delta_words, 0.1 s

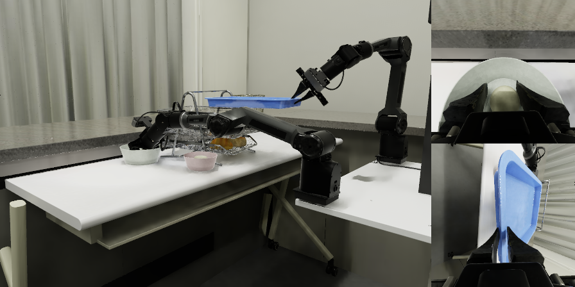R 282 62 1220, -71 64 28, -56 -76 34, 11. L -297 264 1291, -62 61 50, 63 1 78, 59. Camera 301, 0 18 98, 100 0 0

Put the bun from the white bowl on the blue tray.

R close 11 L up 1 tipaway 0 open 1
